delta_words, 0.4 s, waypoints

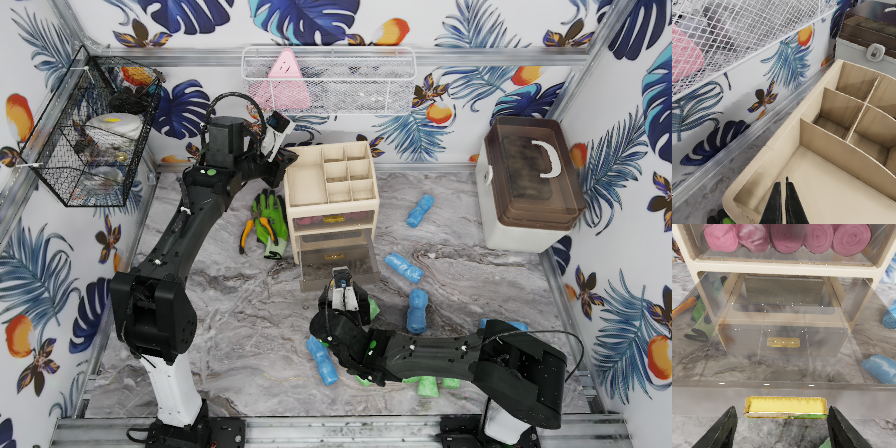R 18 818 374, -11 38 92, 99 -4 14, 61. L -92 649 616, 64 44 63, 69 4 -72, 5. Camera 944, 1 83 56, 100 -1 0

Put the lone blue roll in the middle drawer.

R right 4 up 10 near 10 tipaway 1 tipleft 1 open 21 L left 3 down 26 near 5 tipnear 5 ccw 1 tipleft 1 open 1
